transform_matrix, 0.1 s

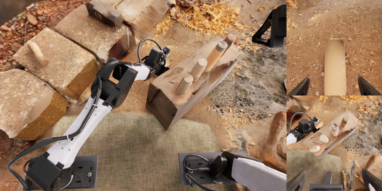R 271 -296 542, 48 -1 -88, 0 -100 1, 92. L 529 -130 30, 52 -48 -71, -66 -75 2, 78. Camera 53 -4 784, 37 -2 -93, -3 -100 1
right matrix: 0.878 0.002 0.479 0.271 0.006 -1.000 -0.007 -0.296 0.479 0.009 -0.878 0.542; gripper: 0.092
left matrix: 0.540 -0.659 0.523 0.529 -0.458 -0.752 -0.475 -0.130 0.707 0.017 -0.707 0.030; gripper: 0.078

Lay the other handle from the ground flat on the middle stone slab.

right matrix: 0.878 0.002 0.480 0.271 0.006 -1.000 -0.008 -0.296 0.480 0.009 -0.877 0.542
left matrix: 0.541 -0.655 0.527 0.533 -0.452 -0.755 -0.475 -0.136 0.709 0.019 -0.705 0.020
